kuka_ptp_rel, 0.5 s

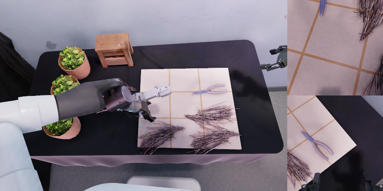R joints 112 61 -116 -65 57 28 61, 554 -343 277, 33 48 -81, 82 -58 -1, 69. L joints -90 36 118 -96 -73 36 -8, 421 78 63, 18 -37 -91, -93 -35 -4, 67. Camera 137 9 866, 40 12 -91, 8 -99 -10

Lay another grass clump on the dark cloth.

R: GRIP(69.2)
L: PTP_REL {A1 4.21, A2 -1.63, A3 -4.30, A4 -11.65, A5 -17.49, A6 6.57, A7 23.36}
L: GRIP(68.8)
